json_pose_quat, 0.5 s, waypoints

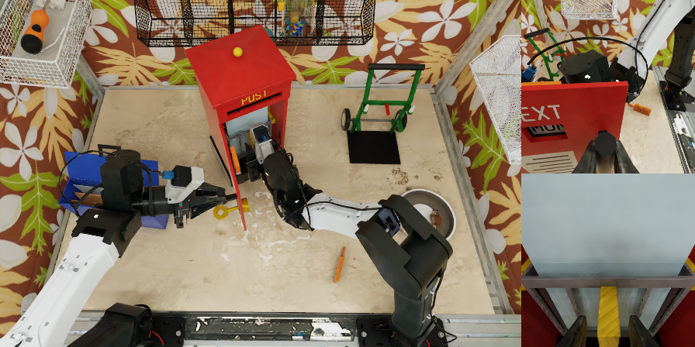R 439 42 143, 88 41 -24, 43 -90 0, 36. L 246 103 258, 17 -96 -21, -98 -17 0, 17. Camera -5 10 855, 45 2 -89, 1 -100 -2
{"right": {"position": [0.439, 0.042, 0.143], "rotation": [0.134, -0.769, -0.174, -0.600], "gripper": 0.036}, "left": {"position": [0.246, 0.103, 0.258], "rotation": [0.404, 0.596, -0.500, 0.482], "gripper": 0.017}}

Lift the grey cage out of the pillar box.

{"right": {"position": [0.440, 0.041, 0.151], "rotation": [0.137, -0.763, -0.175, -0.607], "gripper": 0.035}, "left": {"rotation": [0.403, 0.596, -0.500, 0.482], "gripper": 0.011}}
